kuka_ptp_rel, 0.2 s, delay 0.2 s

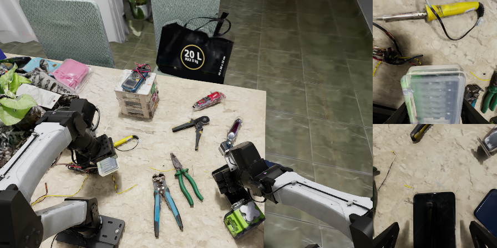R joints 42 83 39 -14 2 3, 249 -88 55, 41 33 -85, 63 -78 0, 95. L joints 10 63 47 -66 9 -26, 185 317 110, 15 -13 -98, 57 -80 19, 64. Camera -104 -17 778, 59 13 -80, 21 -98 0

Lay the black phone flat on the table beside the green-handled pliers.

L: PTP_REL {A1 0.09, A2 0.14, A3 -0.13, A4 0.06, A5 0.07, A6 0.15}
L: GRIP(23.0)
